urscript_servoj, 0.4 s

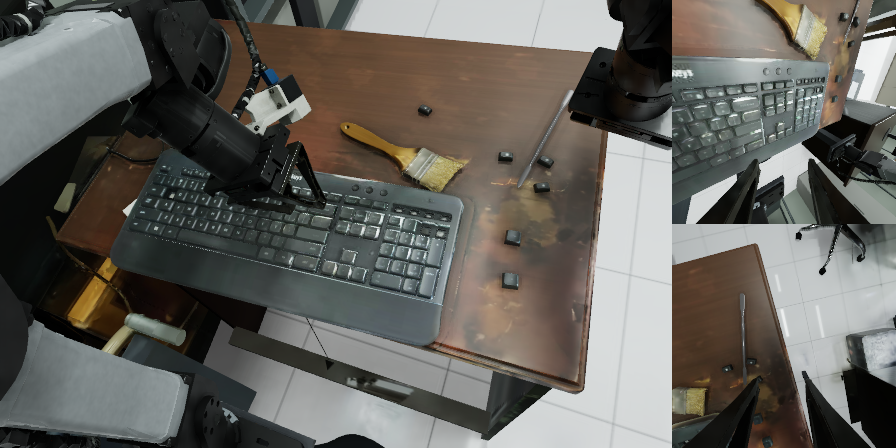R joints 21 116 98 -54 13 31, 443 -103 105, 36 -10 -93, -22 -97 2, 50. L joints 13 89 64 -69 31 11, 261 203 111, 6 -52 -86, 4 -85 52, 50. Camera 49 -1 547, 39 31 -87, 35 -92 -17
servoj([0.3610, 2.0210, 1.7037, -0.9421, 0.2255, 0.5451]) # right
rq_move(118) # right
servoj([0.2310, 1.5583, 1.1201, -1.2071, 0.5389, 0.1965]) # left
rq_move(119) # left

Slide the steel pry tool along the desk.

servoj([0.3609, 2.0156, 1.7153, -0.9348, 0.2301, 0.5434]) # right
rq_move(120) # left
